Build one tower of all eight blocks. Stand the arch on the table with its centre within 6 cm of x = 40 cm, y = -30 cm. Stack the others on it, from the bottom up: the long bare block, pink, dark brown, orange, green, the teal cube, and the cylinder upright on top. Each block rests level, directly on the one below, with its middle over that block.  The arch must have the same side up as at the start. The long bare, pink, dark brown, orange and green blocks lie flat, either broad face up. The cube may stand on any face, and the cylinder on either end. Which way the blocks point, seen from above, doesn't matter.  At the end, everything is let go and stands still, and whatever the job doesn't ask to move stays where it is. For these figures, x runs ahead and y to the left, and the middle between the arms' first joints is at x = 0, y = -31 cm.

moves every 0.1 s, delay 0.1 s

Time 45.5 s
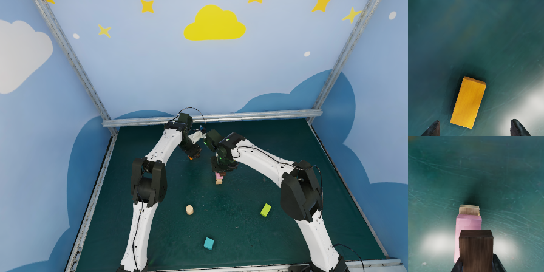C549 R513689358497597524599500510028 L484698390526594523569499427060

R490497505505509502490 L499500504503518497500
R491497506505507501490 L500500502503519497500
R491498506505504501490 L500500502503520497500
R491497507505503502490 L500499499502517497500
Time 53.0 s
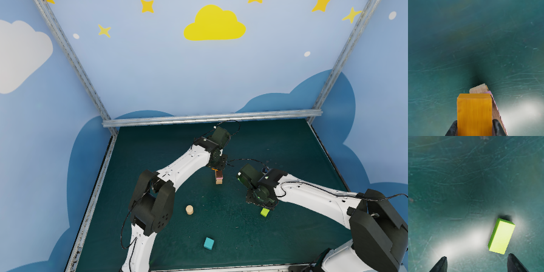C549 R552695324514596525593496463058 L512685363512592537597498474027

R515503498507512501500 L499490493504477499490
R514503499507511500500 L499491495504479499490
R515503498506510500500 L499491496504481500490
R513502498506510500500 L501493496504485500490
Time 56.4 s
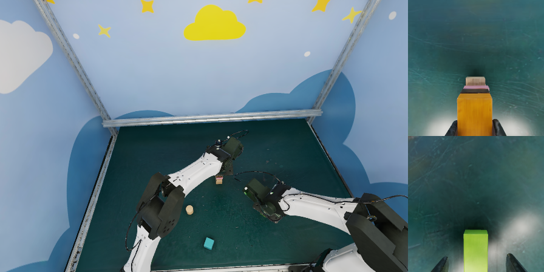C549 R560704321520593530580502439058 L513689360499591541600500504028

R499512499
R500511499 L501501500
R500509499
R500507499
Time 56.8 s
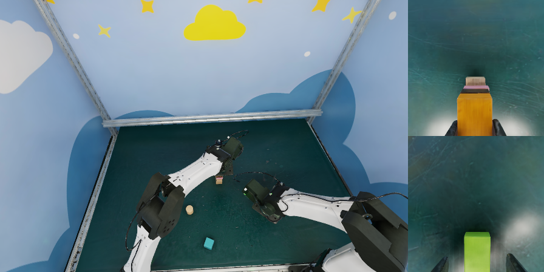C549 R559706321520593530580502440058 L513689360499591541600500504028

R501506499
R501506498497501499500
R501506498497501499500
R501505498
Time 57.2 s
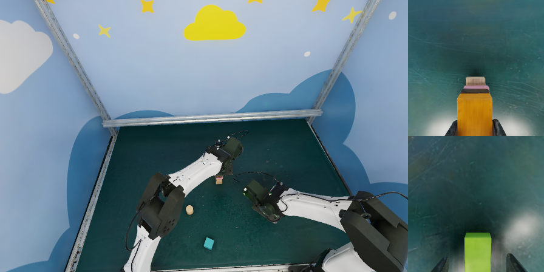C549 R560707321521593529580501440058 L513689360498591541600500504028

R500502500
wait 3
R498499500
R498499500
R498499500500500501460 L500501500500500500539
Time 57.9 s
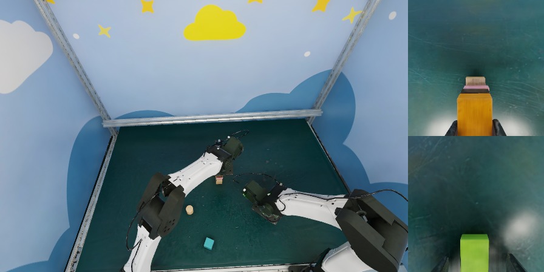C549 R560708321521594528579500439058 L513689360498591541600500504028

R499499500500500500460 L500501500500500500539
R499499500500500500461 L500501500500500500531
R500499500500500500477 L500495501
R500500500500500500477 L500491502
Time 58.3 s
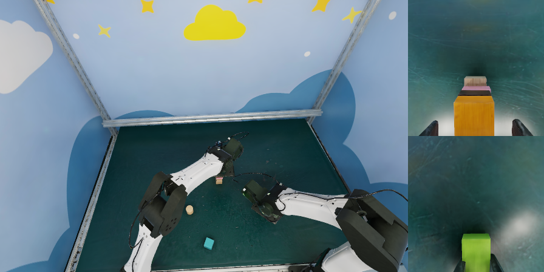C549 R559708321521594528579501439024 L513692359497592539600501504065

R501500500500500500477 L500491501
L500491501
L500477497
L499463494
L499456492
L497457479502502499500
L492466466500505500500
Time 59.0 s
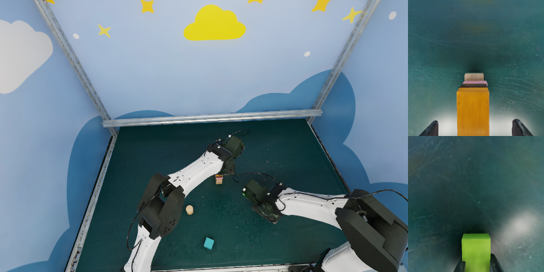C549 R559708321521594528579501439024 L514684358499591541600499504065

L488478457499506502500
L486493453498507503500
L486503454497507502500
L487508454498507502500
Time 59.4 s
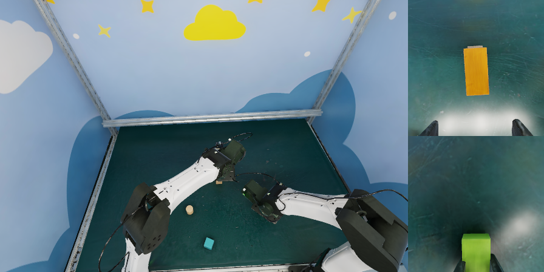C549 R559708321521594528579501439024 L511680344501592539600501497065

L492504469499505500500
L495502470500505499500
L495503468501505498500
L491507459500507499500
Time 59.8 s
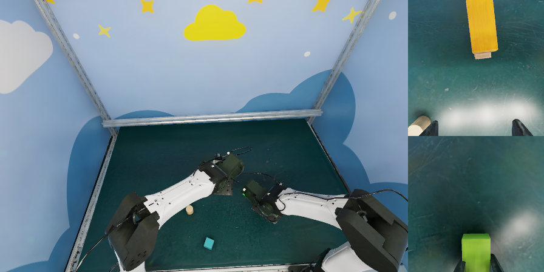C549 R559708321521594528579501439024 L509682333502593538600501491065

L494504468500505499500
R499490501 L495503470500505498500
R498480501 L494505469500504498500
R497470503500500499490 L490510459499505499500
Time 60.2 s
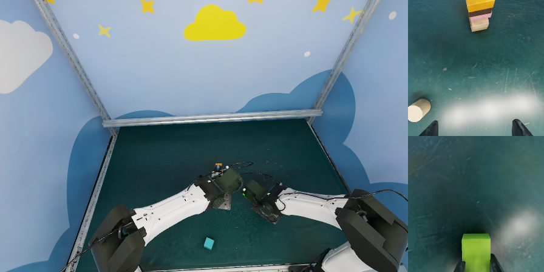C549 R560707320522594527579499439024 L507684321505593537599501485065

R496472504 L493507468499504499500
R490476510501495499490 L493506469499504499495
R484481513500490498490 L493508467499504499495
R476479520500485498490 L489511458499505500500
